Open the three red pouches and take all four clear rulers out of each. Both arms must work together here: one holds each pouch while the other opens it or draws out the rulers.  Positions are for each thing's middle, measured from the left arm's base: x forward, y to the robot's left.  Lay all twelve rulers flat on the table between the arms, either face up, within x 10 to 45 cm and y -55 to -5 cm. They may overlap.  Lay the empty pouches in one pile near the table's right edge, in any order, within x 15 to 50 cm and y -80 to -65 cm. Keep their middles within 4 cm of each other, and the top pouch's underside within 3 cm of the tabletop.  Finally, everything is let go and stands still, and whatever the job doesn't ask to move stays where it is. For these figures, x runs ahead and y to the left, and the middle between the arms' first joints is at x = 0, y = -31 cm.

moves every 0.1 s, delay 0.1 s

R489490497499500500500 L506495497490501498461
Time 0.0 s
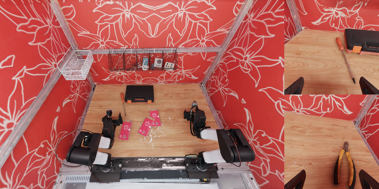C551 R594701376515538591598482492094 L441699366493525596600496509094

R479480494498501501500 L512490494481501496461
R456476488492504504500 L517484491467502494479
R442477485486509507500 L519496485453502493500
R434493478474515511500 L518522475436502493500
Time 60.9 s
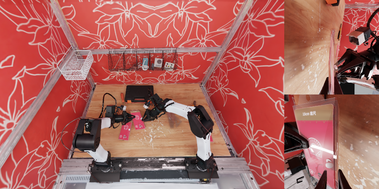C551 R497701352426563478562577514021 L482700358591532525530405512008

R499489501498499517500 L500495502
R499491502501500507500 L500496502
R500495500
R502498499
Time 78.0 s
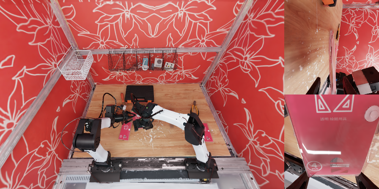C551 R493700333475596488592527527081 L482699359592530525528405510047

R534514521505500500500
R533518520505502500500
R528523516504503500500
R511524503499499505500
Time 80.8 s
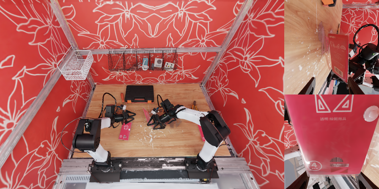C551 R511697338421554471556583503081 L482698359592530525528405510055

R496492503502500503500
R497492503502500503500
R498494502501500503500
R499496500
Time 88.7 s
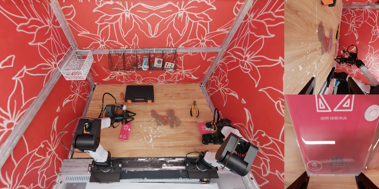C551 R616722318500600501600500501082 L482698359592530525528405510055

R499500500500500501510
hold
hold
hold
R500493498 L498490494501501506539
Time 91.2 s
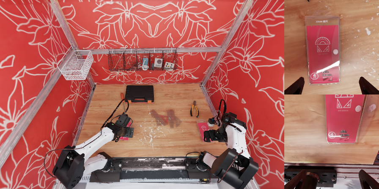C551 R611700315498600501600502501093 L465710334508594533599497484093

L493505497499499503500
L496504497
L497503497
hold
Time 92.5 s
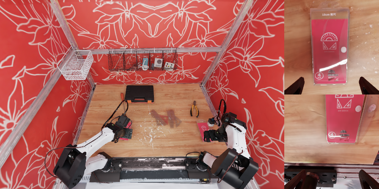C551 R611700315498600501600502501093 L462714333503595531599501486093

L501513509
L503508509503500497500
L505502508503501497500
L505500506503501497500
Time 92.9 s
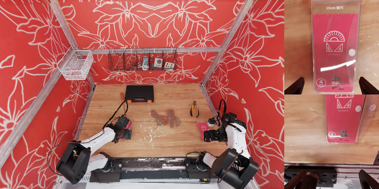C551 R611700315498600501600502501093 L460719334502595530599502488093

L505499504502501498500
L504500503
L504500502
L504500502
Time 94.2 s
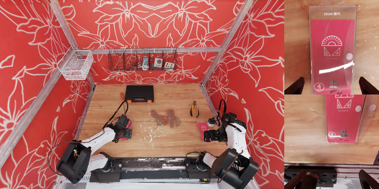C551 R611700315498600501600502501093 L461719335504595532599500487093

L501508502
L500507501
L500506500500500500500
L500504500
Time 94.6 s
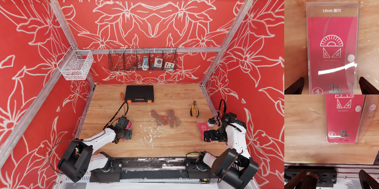C551 R611700315498600501600502501093 L461722335505594533599500487093

L500503501499500500500
L500502500
hold
hold
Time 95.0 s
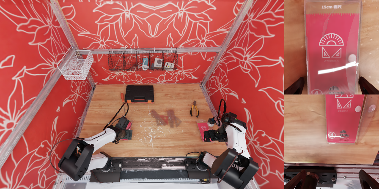C551 R611700315499600501600501501093 L461723335505595532599500487093

hold
L500500501500500500460
L500500501500500500460
L500500501500500501460
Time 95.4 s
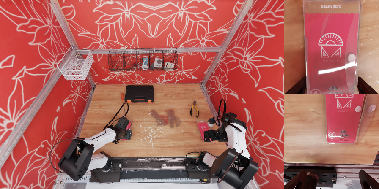C551 R611700315499600501600501501093 L461723335505595532599499487085

L500500501500500501460
L500500500500500501460
L504490498
L508480495
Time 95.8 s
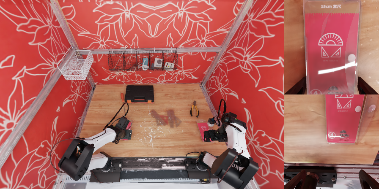C551 R611700315499600501600501501093 L461723335505595532599500487085

L522474487500492500490
L533471481501483500490
L540480476502474500490
L537491474501466501490
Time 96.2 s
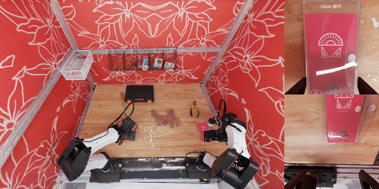C551 R611700315499600501600501501093 L471717330505595531599499487085

L526505478501467501490
L519511484502471501490
L509511494504479500490
L505510501505485499490
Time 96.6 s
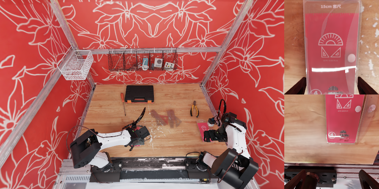C551 R611700315499600501600501501093 L483720321496596529600502508085

L503503505505490498490
L501500505505494498490
L499498503504496500490
L497498502503497501490
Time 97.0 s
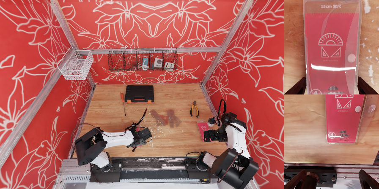C551 R611700315499600501600501501093 L484722321495595530599499517085

L496499502503498502490
L495499502502498502490
L496499501502498502490
L496499500
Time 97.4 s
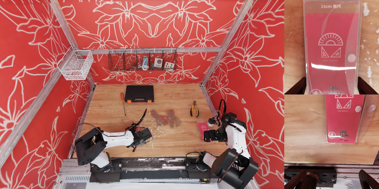C551 R611700315499600501600501501093 L484722322495595532598499519085

L497500500
L497500499
L498500499
hold
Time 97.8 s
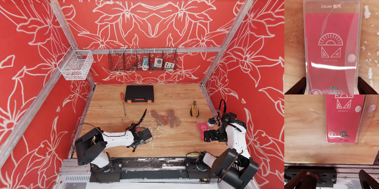C551 R611700315499600501600501501093 L484722322494594533598500520085

hold
hold
hold
hold
L501500500500501500514
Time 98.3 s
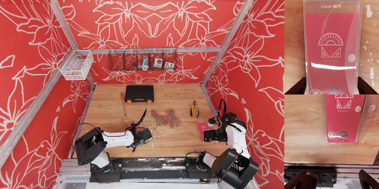C551 R611700315499600501600501501093 L483722322493594533598500520085

L501500500500501500510
L501500500500501500509
hold
hold
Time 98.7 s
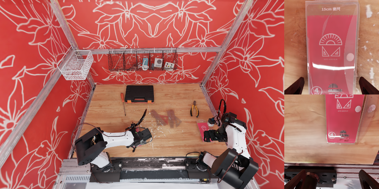C551 R611700315499600501600501501093 L484722322493594533598500520093

hold
R485501502 L500494500
R469502504 L500488500
R447503505 L501477500
R434507501497503501500 L503465502
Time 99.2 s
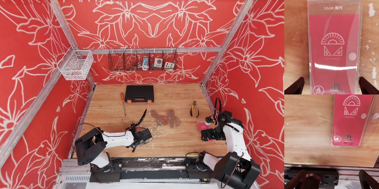C551 R605699318500600504600500507093 L483721321492594532598502520093

R425509498495506501500 L498457503499500495462
R423510497495510501500 L488456503497500493462
R423511498495512500500 L468457503491500488479
R424510504497514499500 L454458503487500483500
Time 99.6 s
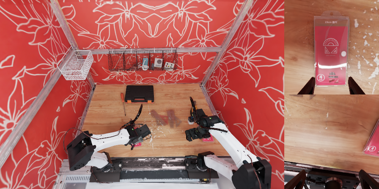C551 R579701319499600502598501519093 L481709323497594533598496521056

R422507511500513500500 L446461503484502478500
R419505515502512501500 L446466498482507475500
R418505515503510502500 L456474494483512476500
R418507514503507501500 L468475494486515477500
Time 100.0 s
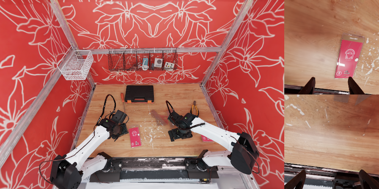C551 R553703320501600498598499519093 L459698328512597521591481536056

R418509513502506500500 L482478494492517480500
R420511511501504500500 L489480496496516483500
R420512510501503500500 L499485497499514487500
R422513508501502499500 L505488498501510490500
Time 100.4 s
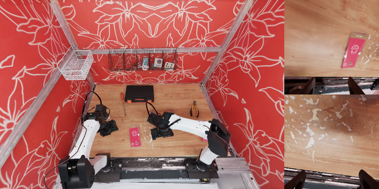C551 R524705323500600499598501519093 L448693328527596510590471534056

R426516506 L509490499503508493500
R432518504499502497500 L508491501503505494500
R447520500499503495500 L507491503503503495500
R458521498498503494500 L506491504504502495500
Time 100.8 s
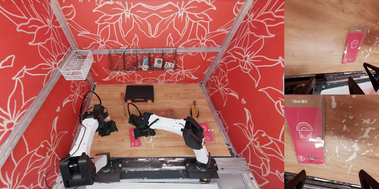C551 R496708325495600501598504521093 L448693326531595506591469528056

R475523494498503493500 L505493504503501496500
R486524493498503493500 L503495503502500497500
R500520494498503493500 L501497502
R505515497499502494500 L500498502
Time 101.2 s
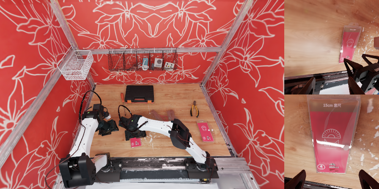C551 R483713324496600500598504520093 L449691327535593508590465525056

R507511500499502495500
R507509501500502495500
R507509501500501495500
R507509501500501496500
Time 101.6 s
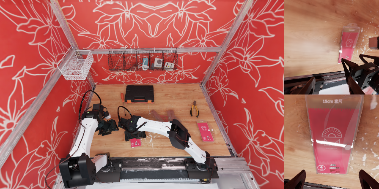C551 R483714323497600500598503519093 L450691327535593508590464526056

R506509501500501496500
R505507501500501497500
R504506501
R503503501
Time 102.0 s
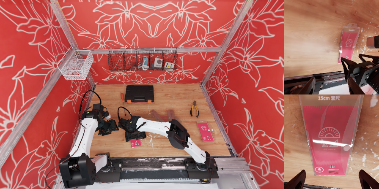C551 R484716323500600499598501518093 L450691327535593508590464525056

R502501502
R502500502
hold
hold
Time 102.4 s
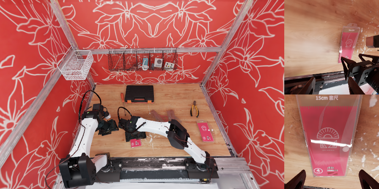C551 R484716323500600499598500518093 L450691327535593508590464525056

hold
R500503498
R498506497
R497509496
R496511495500501500500
R495510495
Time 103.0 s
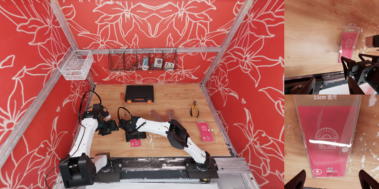C551 R485717323501600499598499518093 L450691327535593508590464525056

R494509496
R494506498
R495504500
R495502500
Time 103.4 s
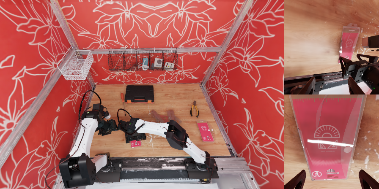C551 R485719322502600499598498518093 L449691327535593508590464525056

R496502500
R496502500
R496502500
R497502500
R498502500
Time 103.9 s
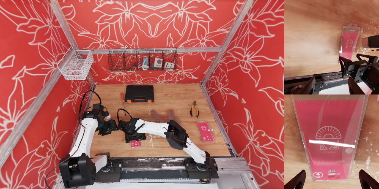C551 R484719322501600499598499517093 L449691327535593508590464526056

R499502500
hold
hold
hold
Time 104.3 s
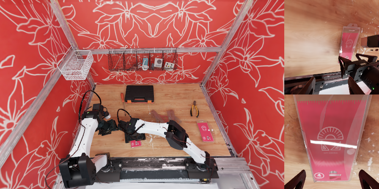C551 R483720322501600499598499517093 L449691327535593508590464526056

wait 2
R498503500500501501500
R497507501
R497509500
R498509500
R500508500
R500505500
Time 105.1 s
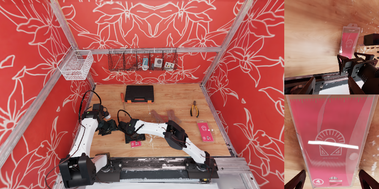C551 R483723322501600499599499517093 L449691327535593508590464526056

R499503500
R499501500500500500500
hold
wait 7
R499501500500500500460
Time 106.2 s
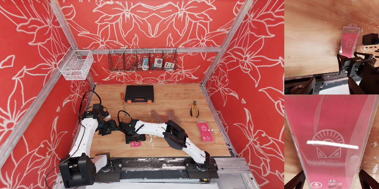C551 R484724322501600499599499517093 L449691327535593508590464526056

R499501500500500500460
R500501500500500500460
R500501500500500500460
R507490502499499503460
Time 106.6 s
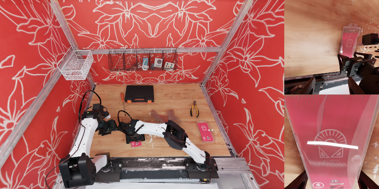C551 R484724322501600499599499517085 L449691327535593508590464526056

R515479504499498505490
R527462503495492515490
R535445504492487525490
R536433509492490527490 L511495504504503493500
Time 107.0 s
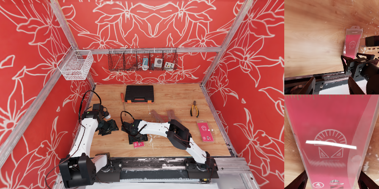C551 R491722321500600496598501520085 L449691327535593508590464526056

R526428513496493527490 L522489509508506485500
R506438510500494522490 L533482512513508473500
R496451504501494516490 L539478513517509463500
R492468499501495511490 L536479514520507456500
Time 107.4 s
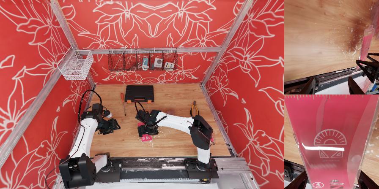C551 R502705326481598492595521522085 L454688330548587514584451521056

R492475499501496508490 L533483513521506451500
R493477499501497508490 L525490522519499452500
R494476500501498508490 L518494531516494453500
R493477500501498508490 L521502532510493463500
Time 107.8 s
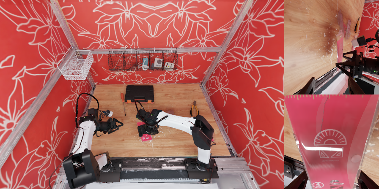C551 R502704326479597491595522523085 L461686335578557527556418512056

R493477500501498508490 L525505530505493471500
R494478500502498507490 L536499521507497481500
R495483501501499505490 L543491515510500487500
R498491500 L545487512512501491500
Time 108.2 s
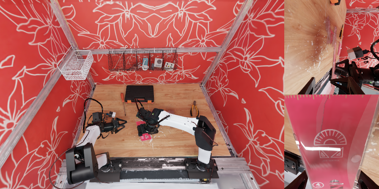C551 R500699325474596492593527525085 L469692340587536533534407513056

L543490513511500493500
R502504500 L540504509505500495500
R502504500 L538513505501500496500
R501504500 L531519500497502498500
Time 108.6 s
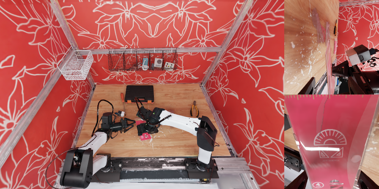C551 R500697325473596491592529526085 L484692341591530530529405506056

R501504501 L526521495495503499500
R501504500 L515512497
R501504500 L507507497
R501504501 L502502498
